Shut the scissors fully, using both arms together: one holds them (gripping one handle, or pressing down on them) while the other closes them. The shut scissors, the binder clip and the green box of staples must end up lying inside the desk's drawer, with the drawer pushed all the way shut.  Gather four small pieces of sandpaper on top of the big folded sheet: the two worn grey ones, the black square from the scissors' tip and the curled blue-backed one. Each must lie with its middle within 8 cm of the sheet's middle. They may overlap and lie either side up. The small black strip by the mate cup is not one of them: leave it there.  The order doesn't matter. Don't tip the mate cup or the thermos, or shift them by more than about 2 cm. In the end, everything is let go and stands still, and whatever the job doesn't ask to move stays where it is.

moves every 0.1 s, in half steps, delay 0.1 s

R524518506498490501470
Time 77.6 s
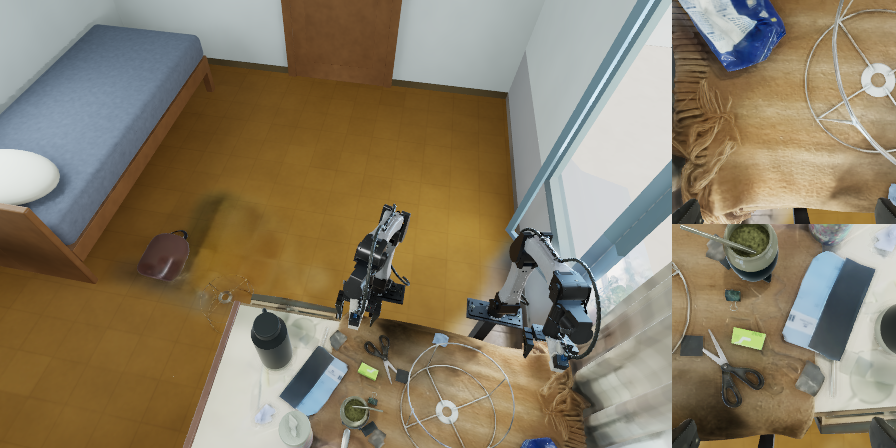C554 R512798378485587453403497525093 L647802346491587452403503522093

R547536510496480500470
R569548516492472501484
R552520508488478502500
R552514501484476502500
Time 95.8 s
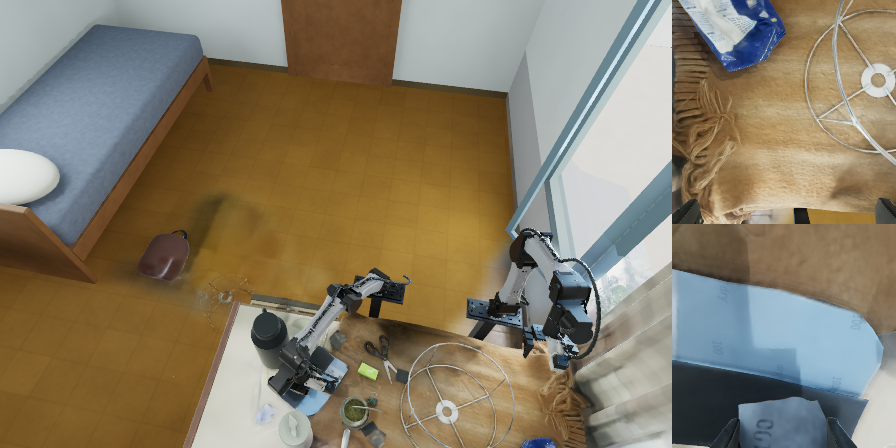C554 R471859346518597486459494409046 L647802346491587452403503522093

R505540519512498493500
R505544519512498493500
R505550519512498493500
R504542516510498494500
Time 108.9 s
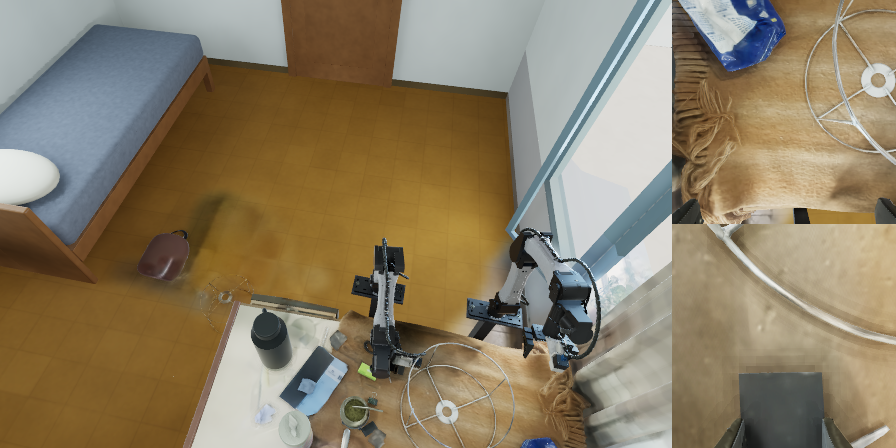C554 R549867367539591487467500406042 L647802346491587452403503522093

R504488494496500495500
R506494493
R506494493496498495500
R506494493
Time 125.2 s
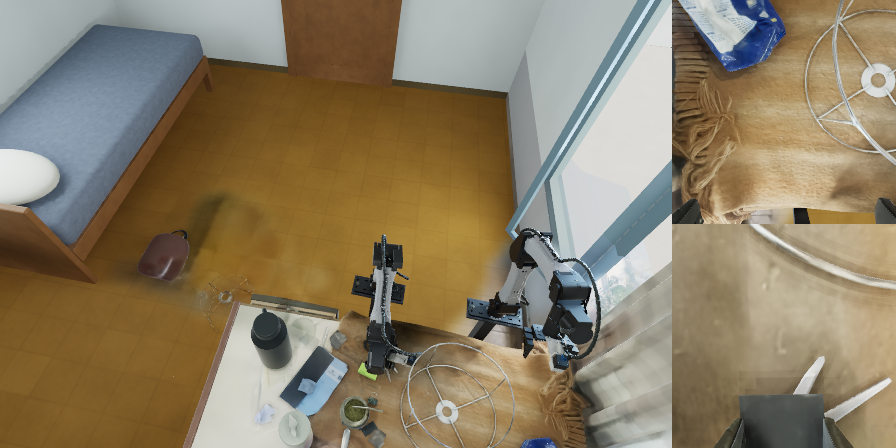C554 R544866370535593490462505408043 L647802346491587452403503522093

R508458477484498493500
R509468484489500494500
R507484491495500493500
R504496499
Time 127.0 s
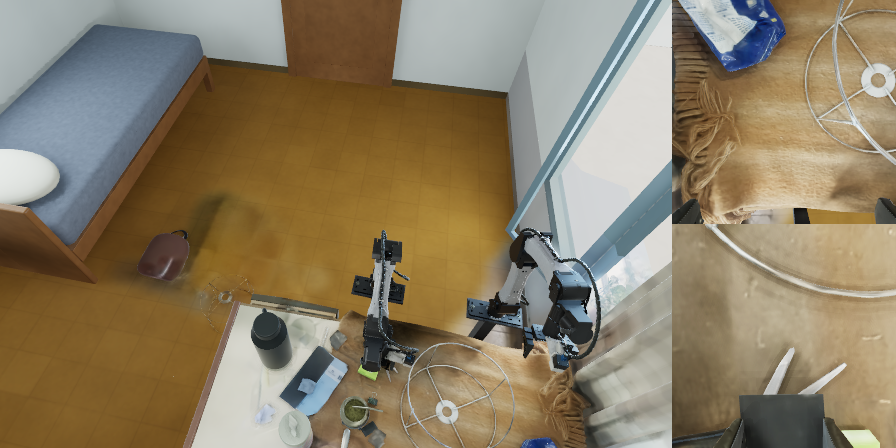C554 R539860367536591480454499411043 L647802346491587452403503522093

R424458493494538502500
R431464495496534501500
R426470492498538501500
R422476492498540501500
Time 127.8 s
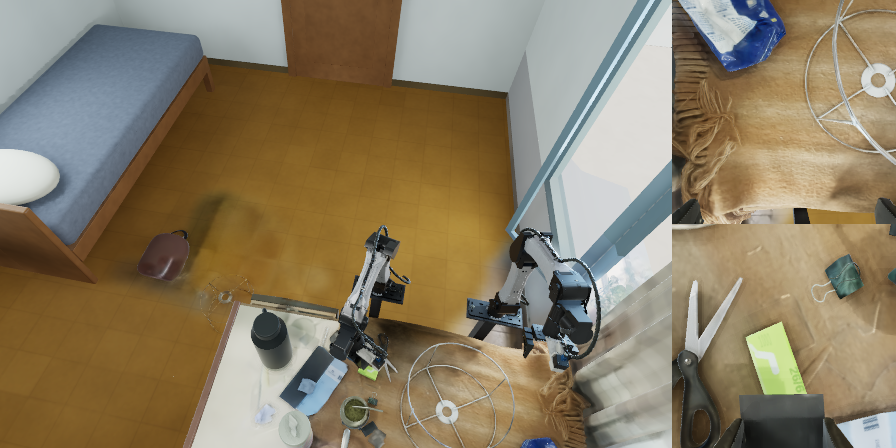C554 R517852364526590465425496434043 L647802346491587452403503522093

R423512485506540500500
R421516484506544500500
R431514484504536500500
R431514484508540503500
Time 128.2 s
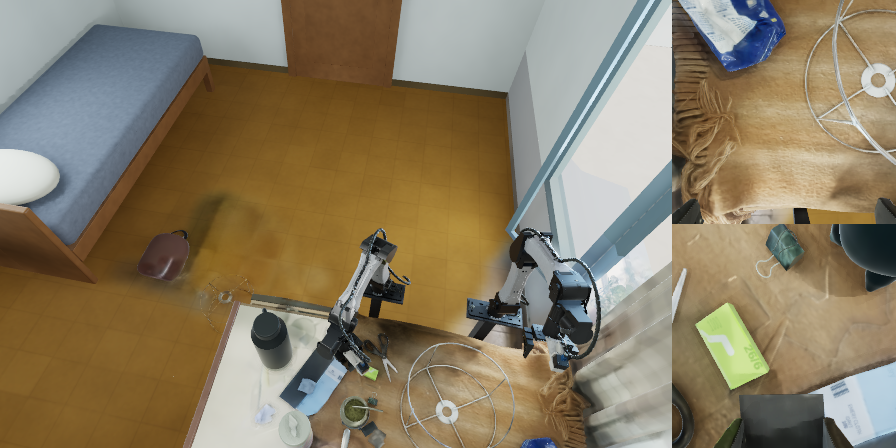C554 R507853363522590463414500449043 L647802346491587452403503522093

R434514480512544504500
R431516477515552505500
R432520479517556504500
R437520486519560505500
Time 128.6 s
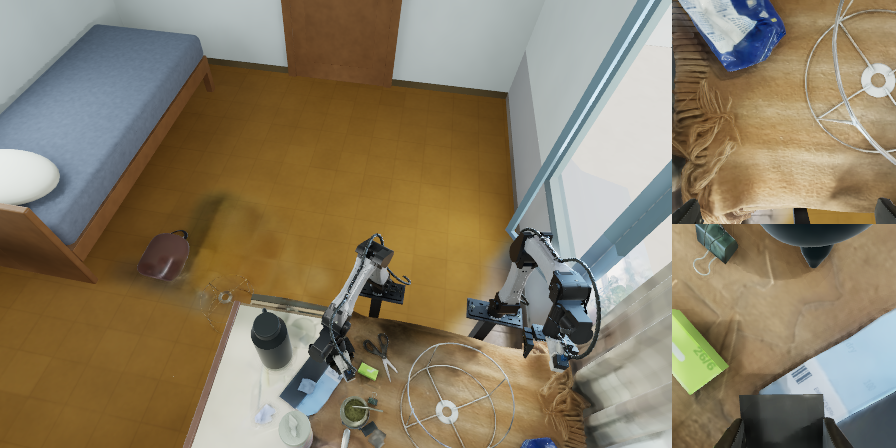C554 R500854359514593465406502467043 L647802346491587452403503522093

R438520485521560505500
R441520486522560507500
R444522488524560506500
R453530495521554505500
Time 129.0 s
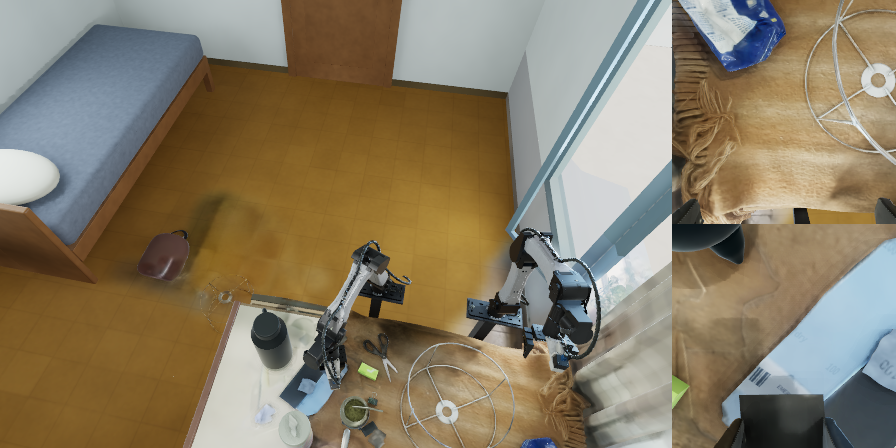C554 R492856355504596471400503493043 L647802346491587452403503522093

R463536497519546505500
R472538500517538504500
R478530498513528506500
R483524496508518505500
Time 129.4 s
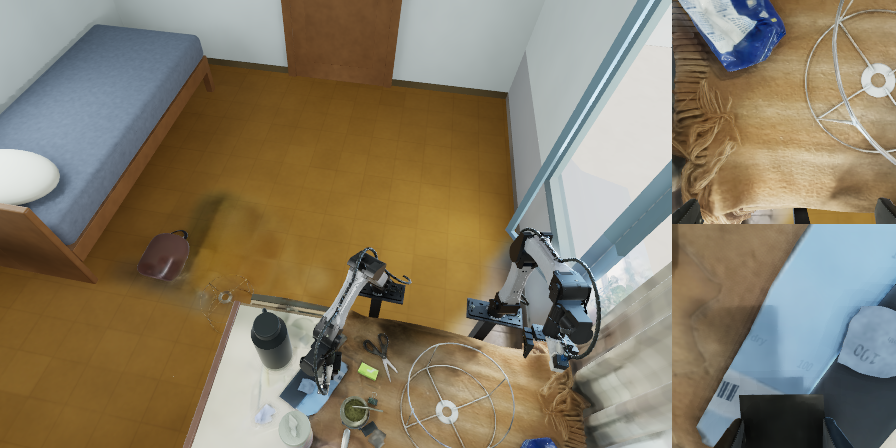C554 R488860355500598478401502513043 L647802346491587452403503522093

R487522494507512506500
R489524494504508505500
R491528493502506506500
R491530493502504506500
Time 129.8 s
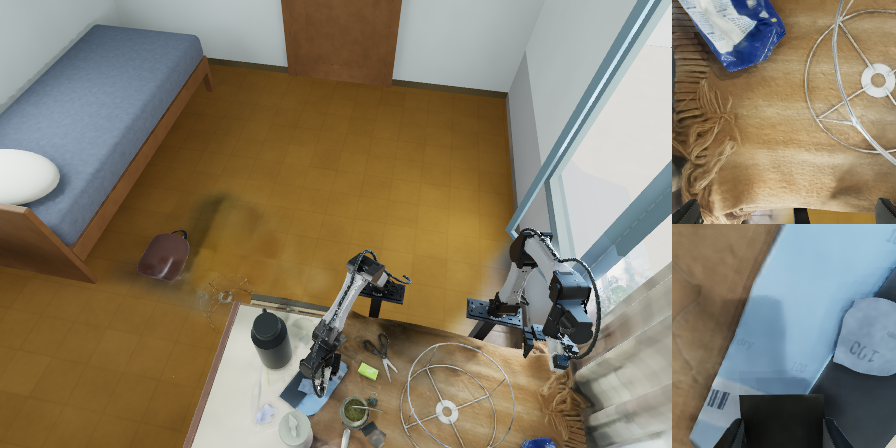C554 R488862355499598480401502517043 L647802346491587452403503522093

R492528495502502506500
R495530498504502505500
R496528501506502504500
R496526501506502504500
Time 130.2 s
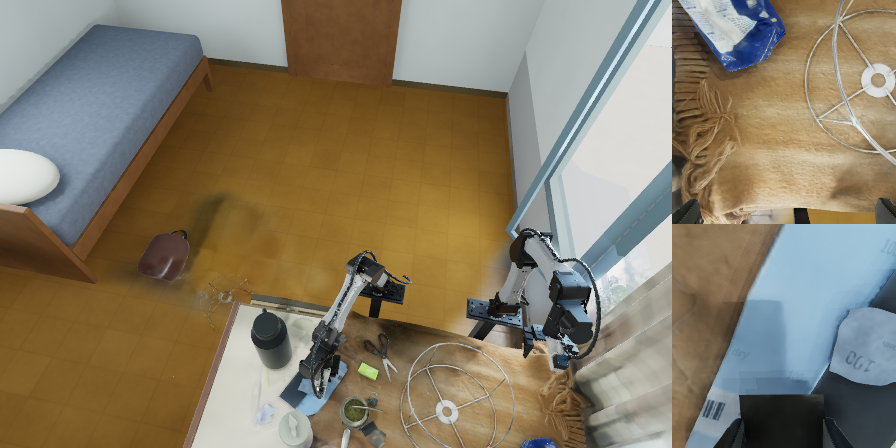C554 R487862354498598478401502517043 L647802346491587452403503522093

R496524501506502504500
R496522501506502504500
R499520503
R499512503
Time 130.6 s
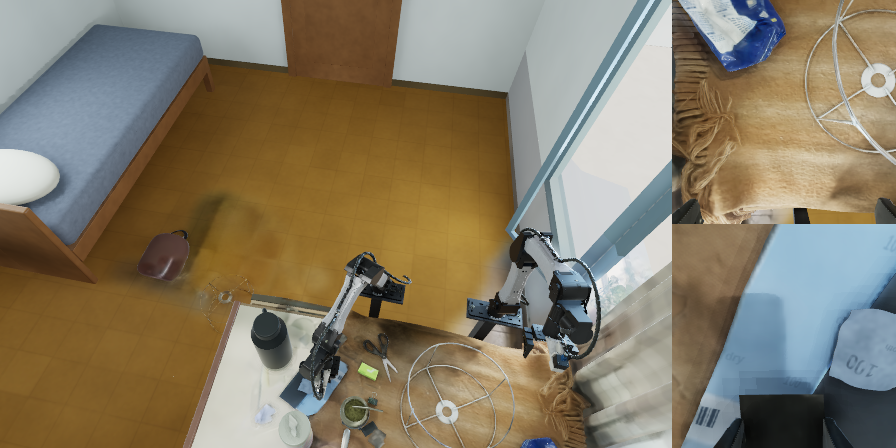C554 R487865354497598481401500517043 L647802346491587452403503522093

R498504501
hold
hold
hold
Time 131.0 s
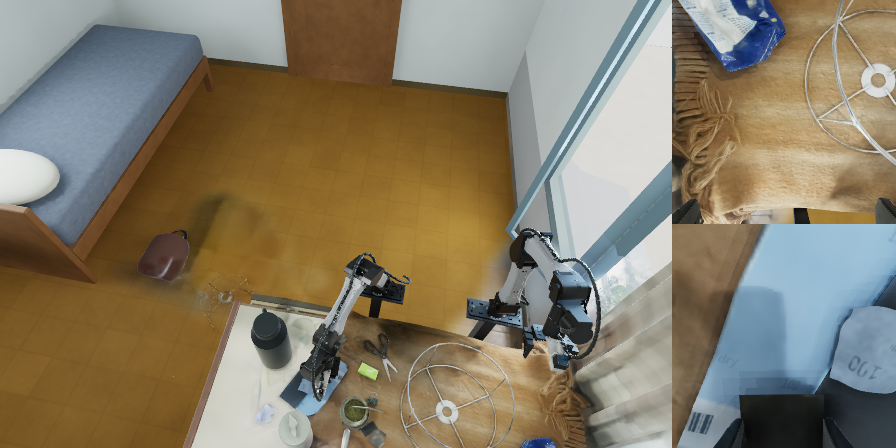C554 R487865354496598481402499518043 L647802346491587452403503522093

hold
R502500499500500500527
R502500499500500500527
R500498500500500500515
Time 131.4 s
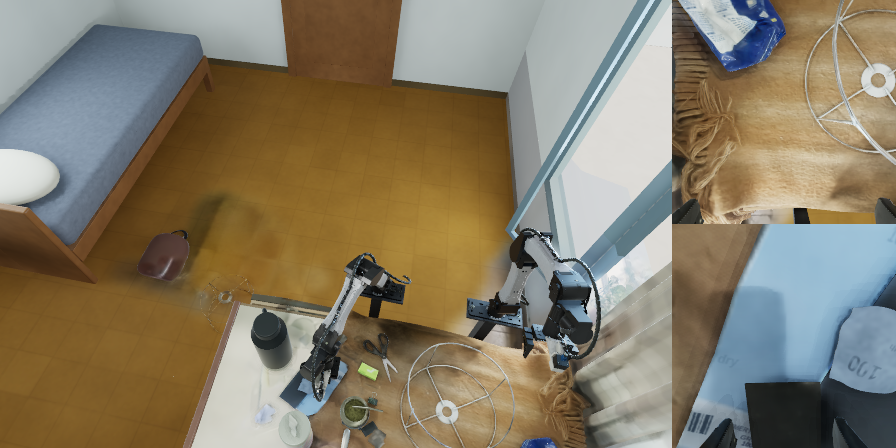C554 R487865354496598481402499518069 L647802346491587452403503522093

hold
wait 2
R500464500
R500430500
R506432528502508499500
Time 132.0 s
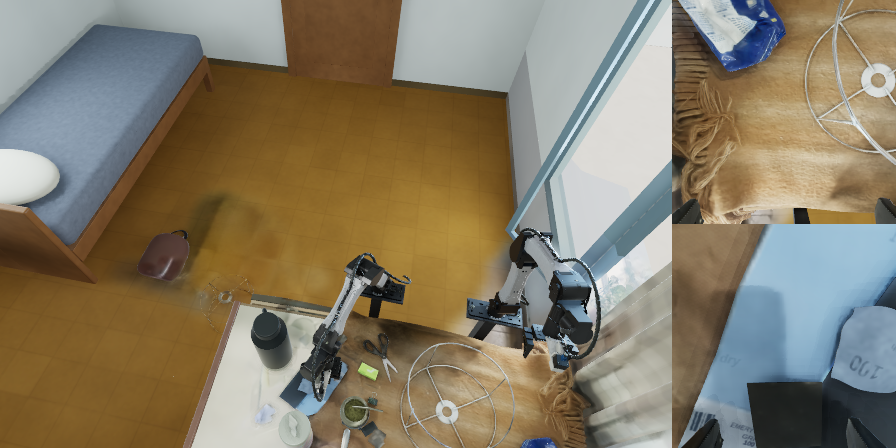C554 R487864354497598482402500518069 L647802346491587452403503522093

R515446556504518500500
R527468590509526501500
R522476579509524501500
R517478577506526500500
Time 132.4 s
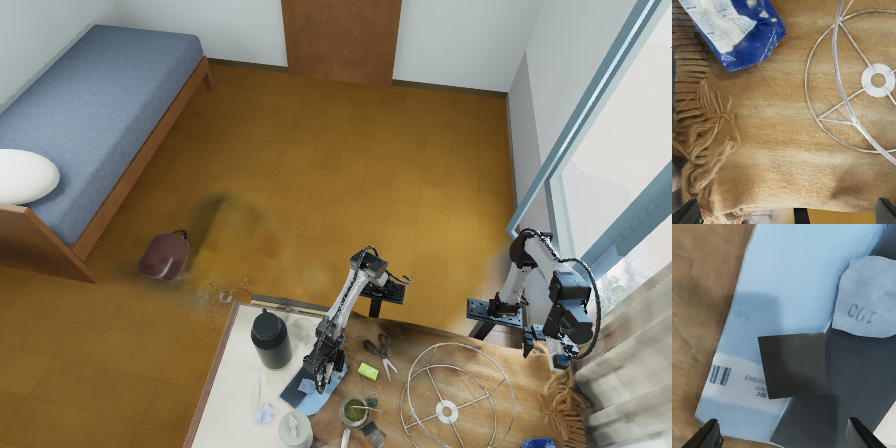C554 R491860363496599487403500525069 L647802346491587452403503522093

R513478577504528499500
R516480586504530499500
R516480586504532499500
R515482578506532498500
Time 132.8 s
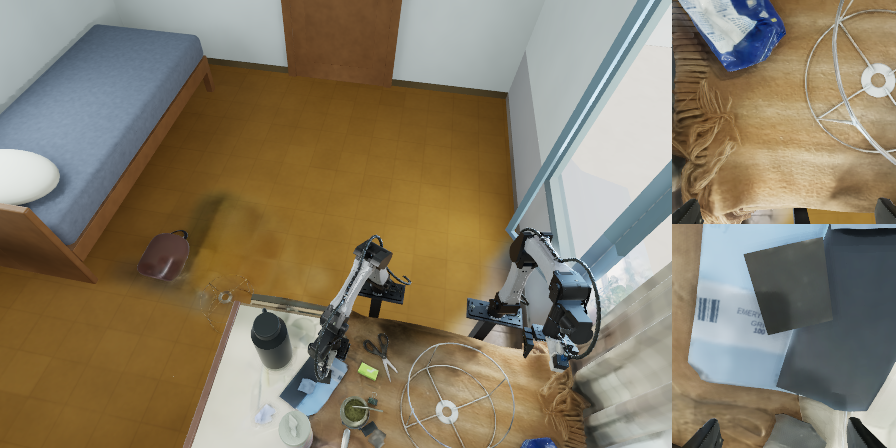C554 R494859374497600491407500537069 L647802346491587452403503522093

R513488566506528498500
R510492558508524499500
R510492552508520499500
R508492548506518500500
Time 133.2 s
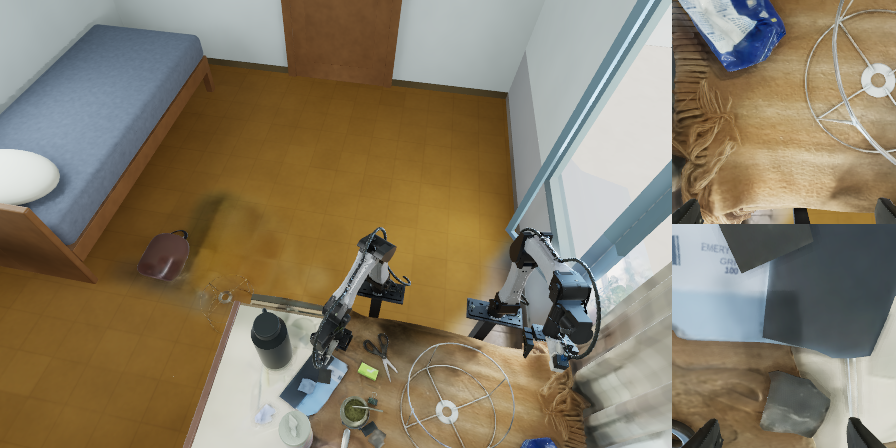C554 R496860382498600496412500548069 L647802346491587452403503522093

R506490543506516500500
R503488531504512500500
R501492523503510501500
R502498521501508502500
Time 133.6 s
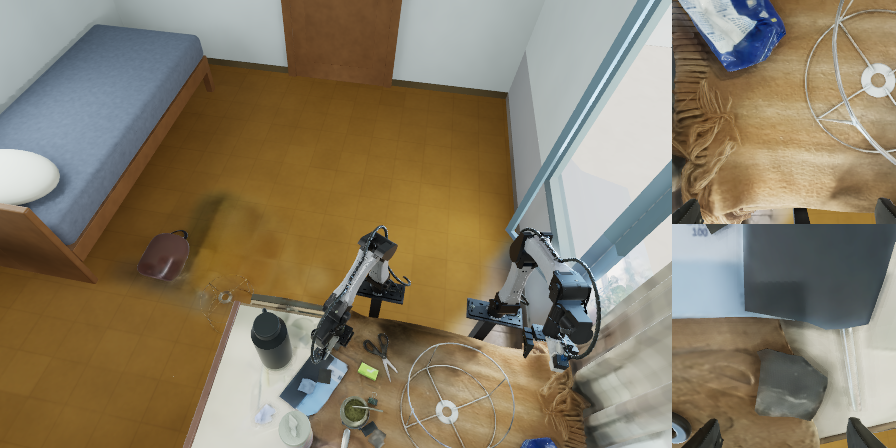C554 R497860385499600499415500553069 L647802346491587452403503522093

R501502523501508502500
R499502520501508502500
R495500515499506503500
R494496511497506503500
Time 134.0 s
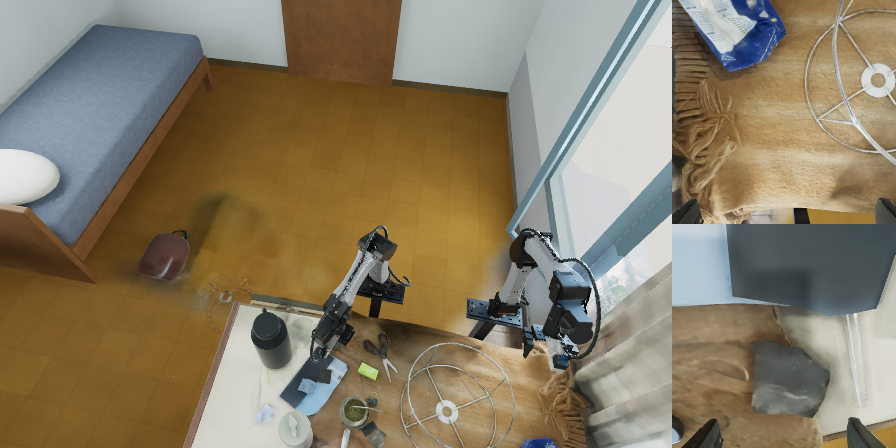C554 R498862388500600501416500555069 L647802346491587452403503522093

R495494510497504503500
R495490508
R496488506
R496488506
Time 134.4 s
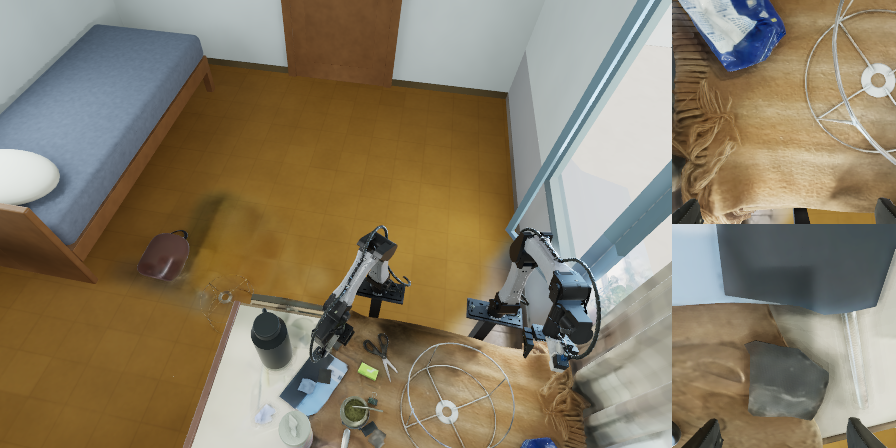C554 R498863388501600501417500555069 L647802346491587452403503522093

R496488506
R496490506
R497492503
hold
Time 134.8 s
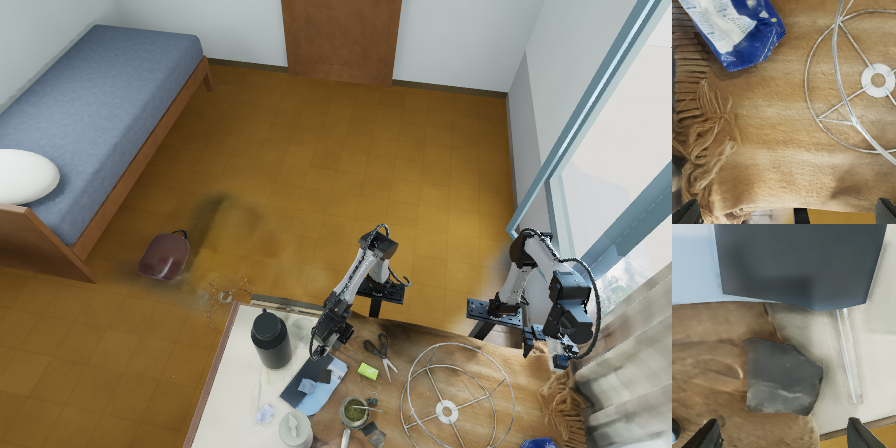C554 R497861389499600500417499556069 L647802346491587452403503522093

hold
hold
R502520499
R501534497502498499500
R500542496
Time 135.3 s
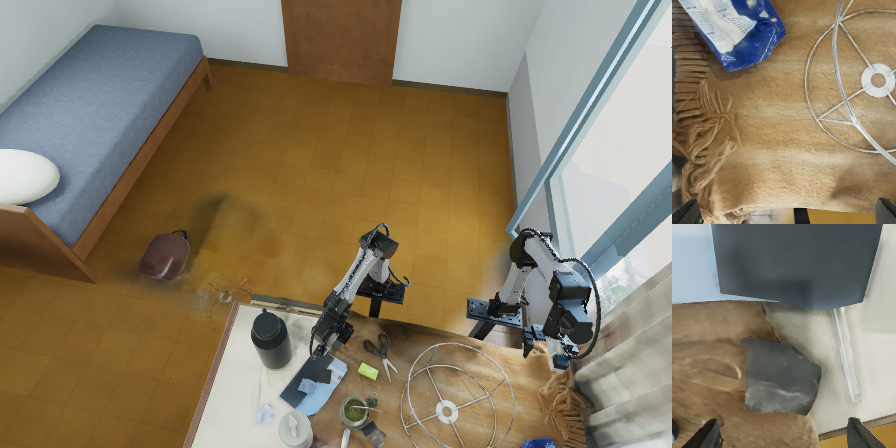C554 R498863389499600500417499556069 L647802346491587452403503522093

R497532493
R495534491
R497534493
R498536494
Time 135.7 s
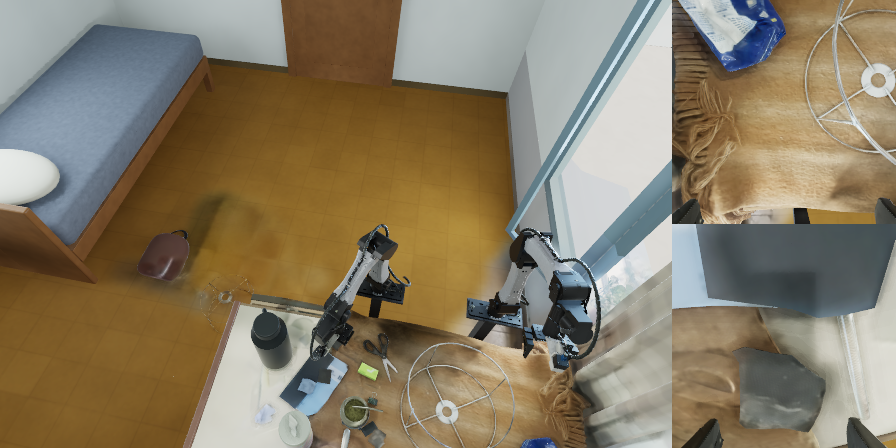C554 R497866389498600499417499556069 L647802346491587452403503522093

R500534496
R498532494
R499532496
R499532496
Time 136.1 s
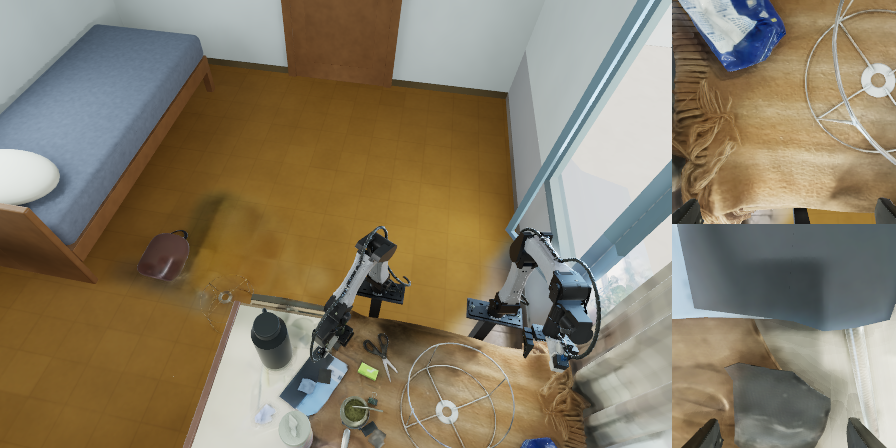C554 R497870389498600499417499556069 L647802346491587452403503522093

R501526497
R500520496
R500516496
R501516497
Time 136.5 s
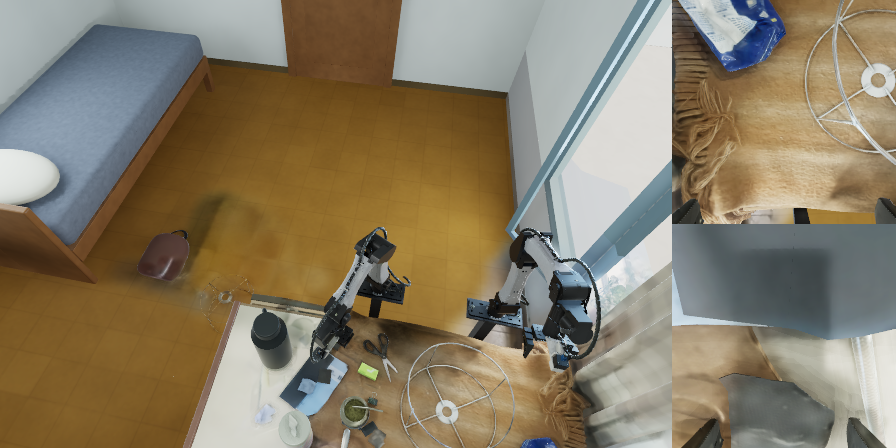C554 R497871389498600499417499556069 L647802346491587452403503522093

R502516499
R502516499
R502516499
R502516499
R500516500
R500516500
R500516500
R502516499
R502516499
R502516499
R500510500502498499495
R500504500502498499495
R500504500502498499495
R498504501504498499495
R498504501503498501495
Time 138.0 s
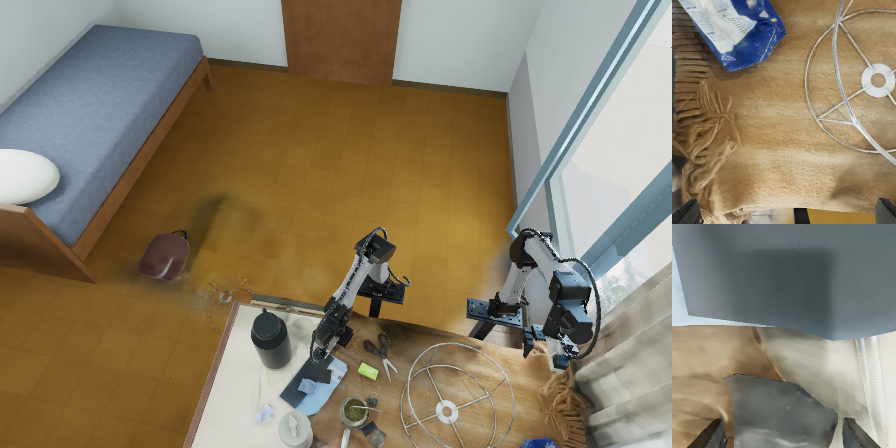C554 R498871389499600499417500556062 L647802346491587452403503522093

R496504501503498501495
R496504500503498501495
R496504501503498501495
R494502502503498501495
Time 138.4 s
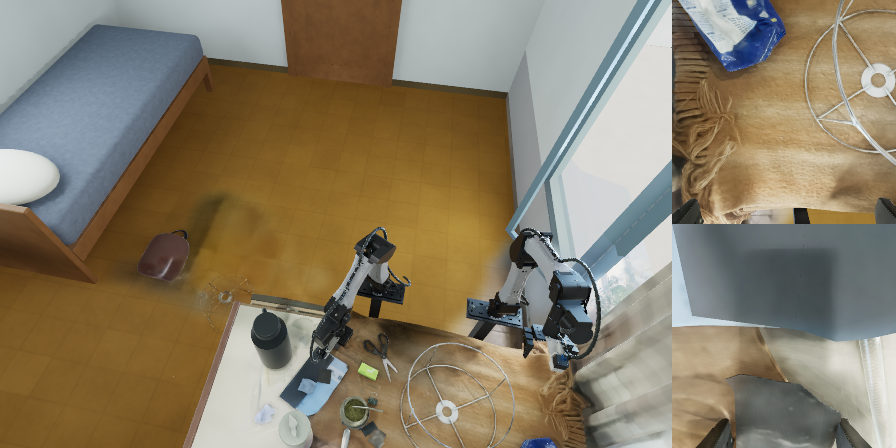C554 R498871388500600498417501556056 L647802346491587452403503522093

R494504502503498501495
R496502501503498501495
R499502503503498501495
R500504504503500501495
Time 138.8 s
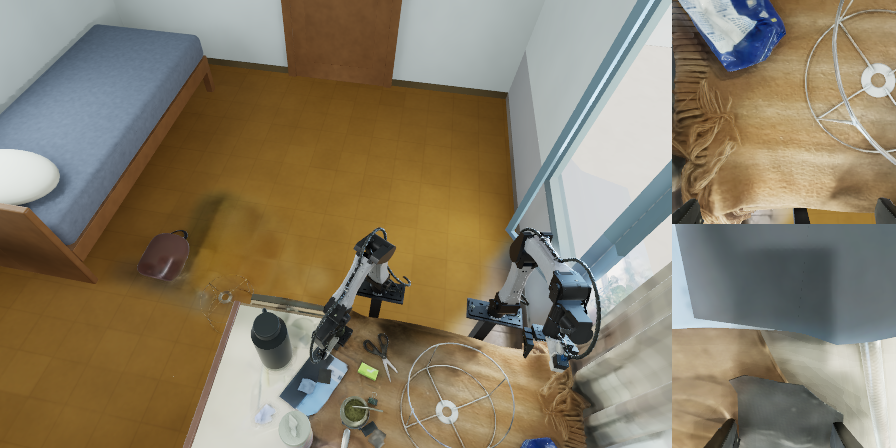C554 R498871388500600499417501556050 L647802346491587452403503522093

R497504503503500501495
R497502503503500501495
R500468504503500501495
R500432504503500501509
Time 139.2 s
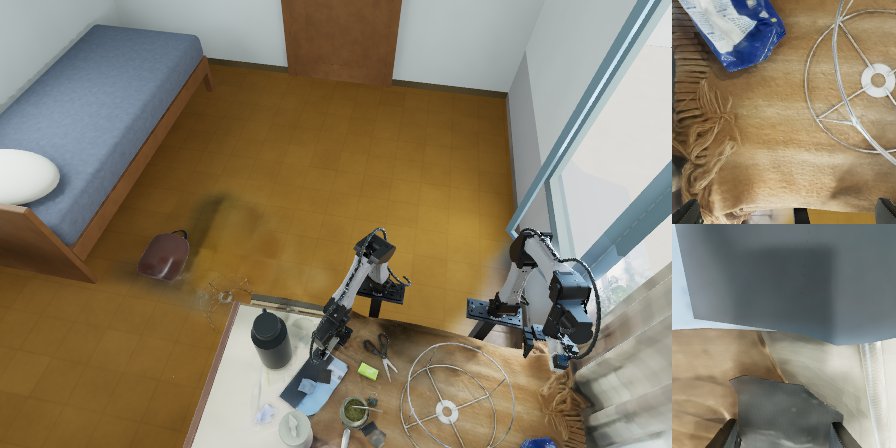C554 R498871388500600499417500555050 L647802346491587452403503522093

R498434501
R503446497
R511464500
R513472501
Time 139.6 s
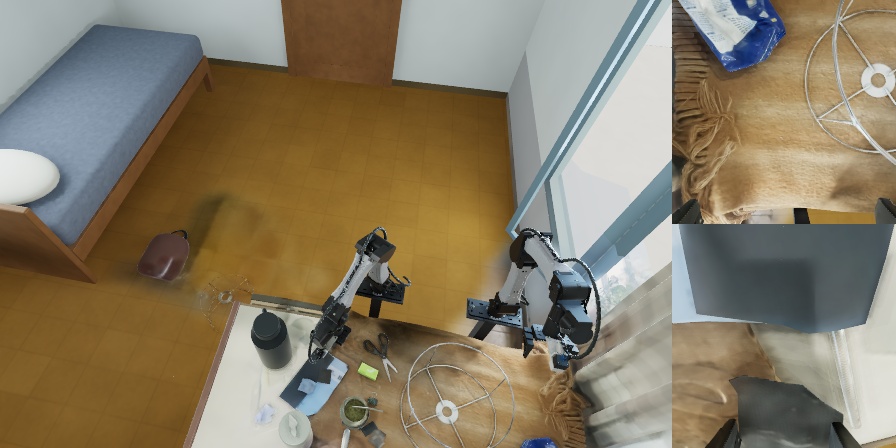C554 R496866389498600503417497555050 L647802346491587452403503522093

R509472496493500498500
R508472493491500499500
R507474491491500499500
R505482492493500498500
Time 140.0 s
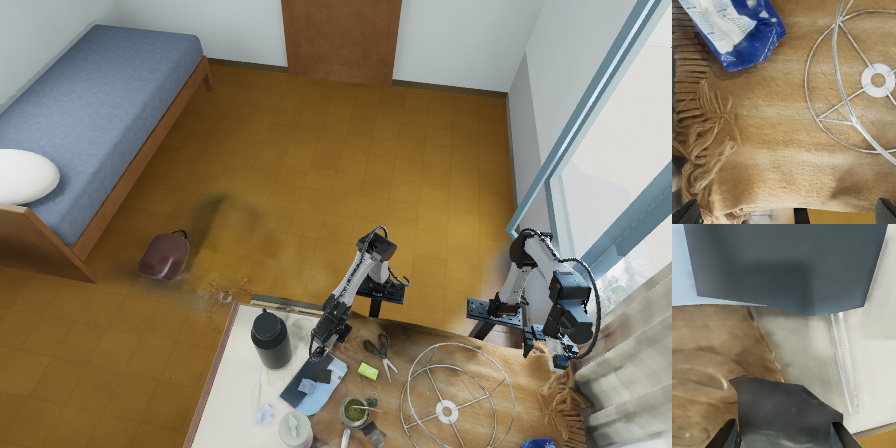C554 R497864390497600502417497555050 L647802346491587452403503522093

R503492492
R504498494
R503500497
hold
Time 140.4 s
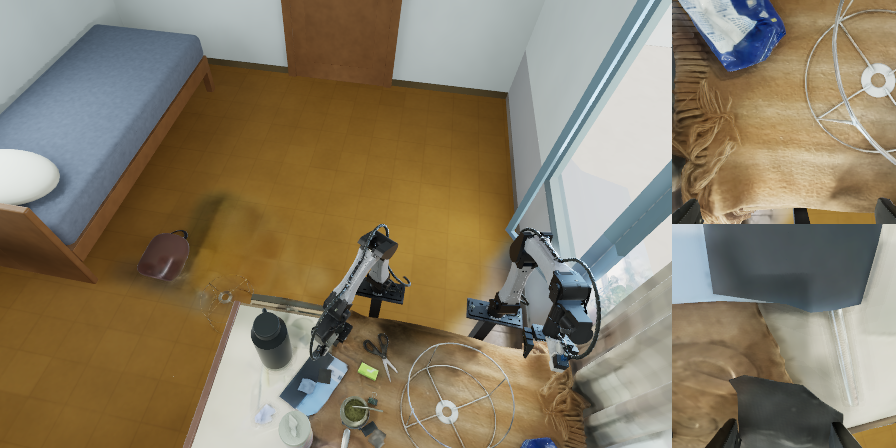C554 R497863389498600501417498555050 L647802346491587452403503522093

hold
hold
hold
R488488475499508503500
R479472450498516505500
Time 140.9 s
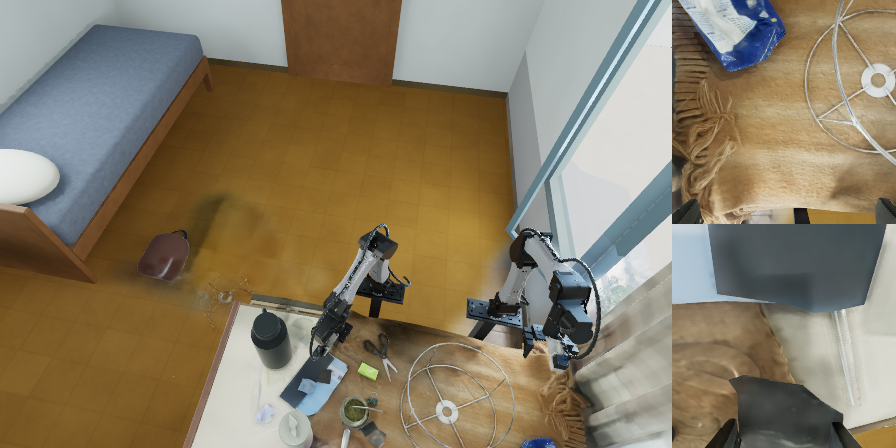C554 R497862388499600500417499556050 L647802346491587452403503522093

R472464427498524505500
R485484450501520502500
R488500458506524498500
R488508458507530497500
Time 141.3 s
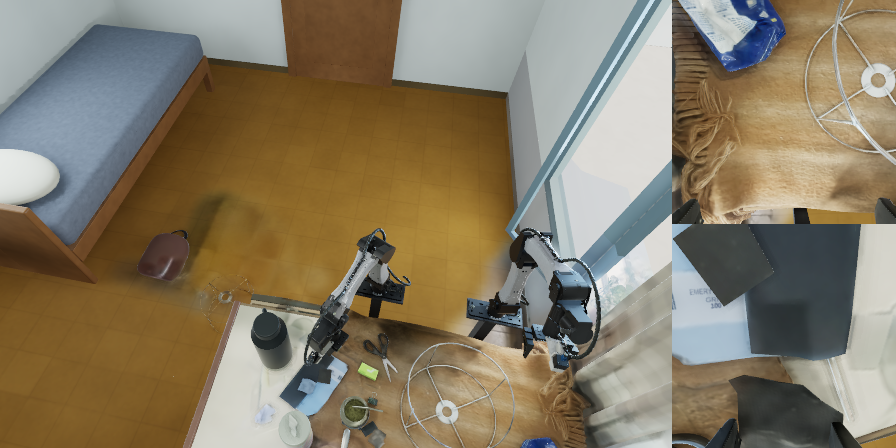C554 R492855377494600495422499563050 L647802346491587452403503522093

R479504435504534500500
R475508424503538501500
R475514426503540501500
R475520435503540501500
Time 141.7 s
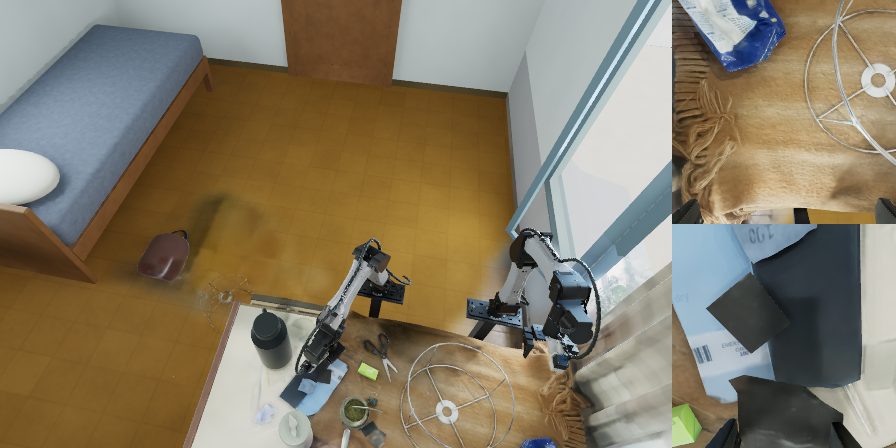C554 R488853363493600493433501574050 L647802346491587452403503522093

R473526437503542503500
R470524434504546505500
R474524446505538507500
R474526450505540509500
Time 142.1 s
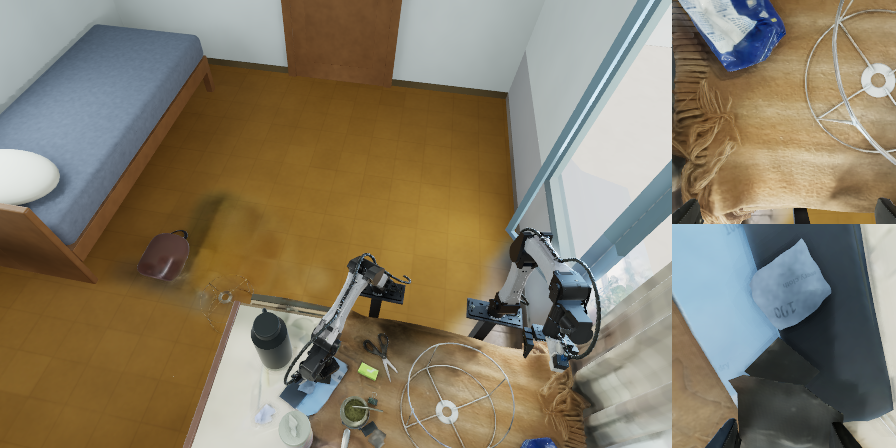C554 R483854351491599492448502585050 L647802346491587452403503522093

R477526462507540508500
R475526464507536508500
R479536474507530508500
R485544484508524505500
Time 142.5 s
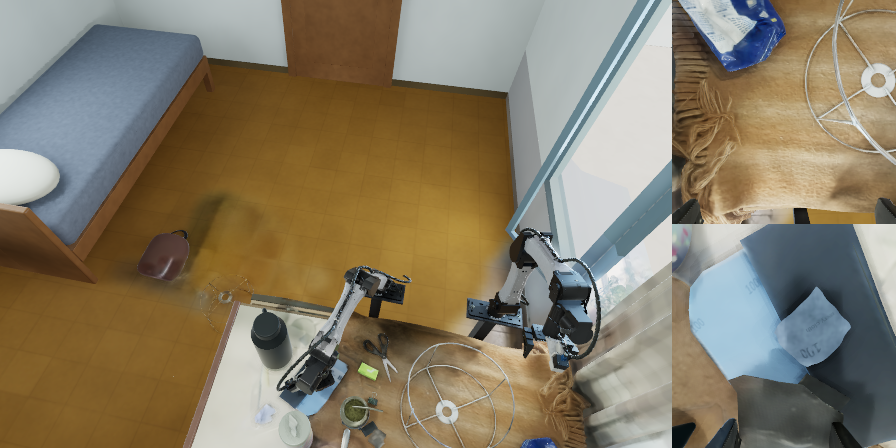C554 R480854343487599492462502592050 L647802346491587452403503522093

R487548490508520505500
R487544490508516505500
R489542494508512505500
R492540495507508506500
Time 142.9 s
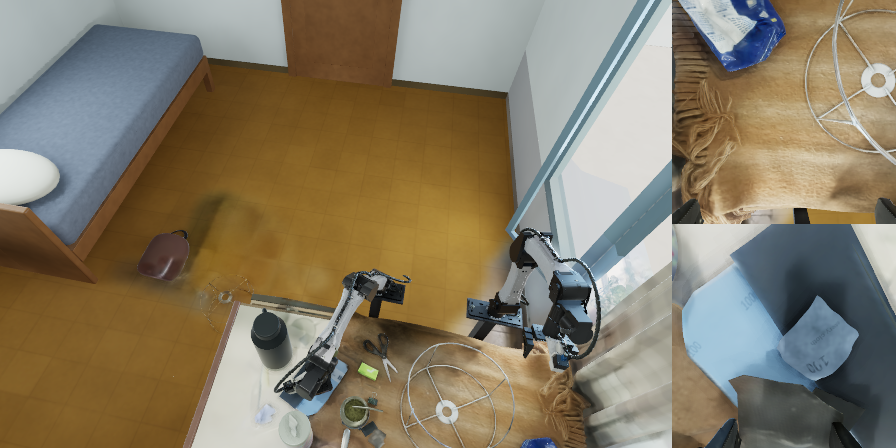C554 R479858342486599495469501595050 L647802346491587452403503522093

R493542498507506506500
R494544500507504506500
R496552501508502505500
R498550505510502503500
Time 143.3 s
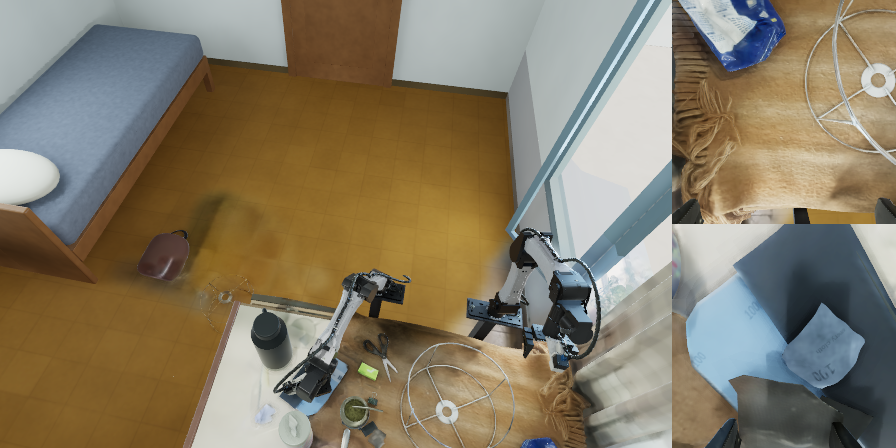C554 R478859341485599494471501596050 L647802346491587452403503522093

R498546505510502503500
R498542505510502503500
R498540507510502503500
R498540507510502503500
